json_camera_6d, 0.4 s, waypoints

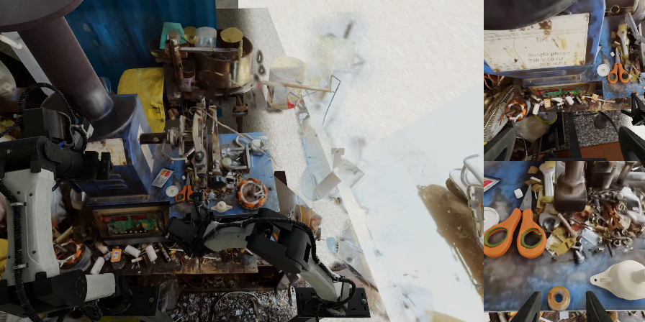R -136 178 983, -4 -32 94, 100 -5 3, 40. L -390 19 747, -1 12 99, 100 1 1, 94. Camera 933, 2 -57 -82
{"right": {"position": [-0.136, 0.178, 0.983], "rotation": [-0.043, -0.944, -0.326, 0.998, -0.054, 0.026], "gripper": 0.040}, "left": {"position": [-0.390, 0.019, 0.747], "rotation": [0.006, -0.993, 0.118, 1.000, 0.007, 0.005], "gripper": 0.094}}

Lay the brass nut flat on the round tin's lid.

{"right": {"position": [-0.141, 0.183, 0.998], "rotation": [-0.041, -0.948, -0.316, 0.998, -0.057, 0.041], "gripper": 0.039}, "left": {"position": [-0.390, 0.019, 0.747], "rotation": [0.006, -0.993, 0.118, 1.000, 0.007, 0.005], "gripper": 0.094}}
